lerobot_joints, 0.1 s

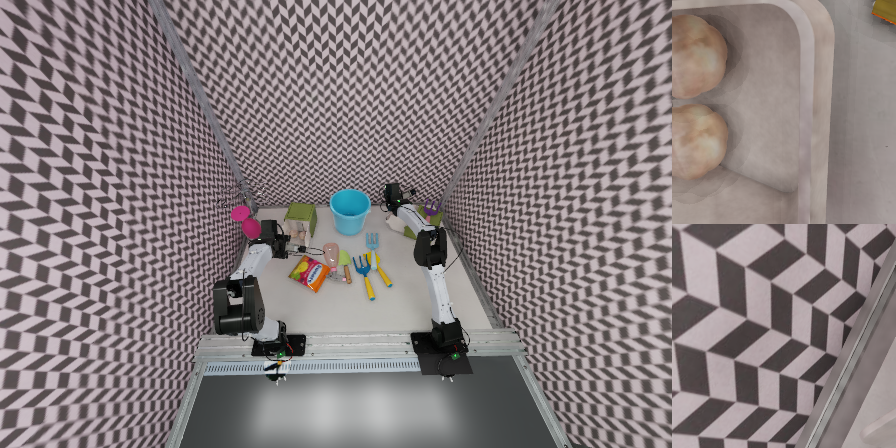R joints 12 145 132 -23 29 69, 671 -248 133, 79 -33 -52, -62 -44 -65, 93. L joints 5 85 58 -28 9 102, 381 311 117, 55 -11 -83, -81 14 -56, 54. Camera -122 75 875, 64 0 -77, -1 -100 -2
{"right_j1.pos": 11.6, "right_j2.pos": 145.0, "right_j3.pos": 132.3, "right_j4.pos": -23.2, "right_j5.pos": 28.9, "right_j6.pos": 69.3, "right_grip.pos": 100, "left_j1.pos": 5.1, "left_j2.pos": 85.3, "left_j3.pos": 58.2, "left_j4.pos": -28.4, "left_j5.pos": 8.7, "left_j6.pos": 102.0, "left_grip.pos": 59}

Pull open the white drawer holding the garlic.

{"right_j1.pos": 11.9, "right_j2.pos": 140.3, "right_j3.pos": 130.2, "right_j4.pos": -20.8, "right_j5.pos": 31.2, "right_j6.pos": 68.3, "right_grip.pos": 100, "left_j1.pos": 5.2, "left_j2.pos": 84.4, "left_j3.pos": 61.2, "left_j4.pos": -33.0, "left_j5.pos": 8.9, "left_j6.pos": 102.5, "left_grip.pos": 59}
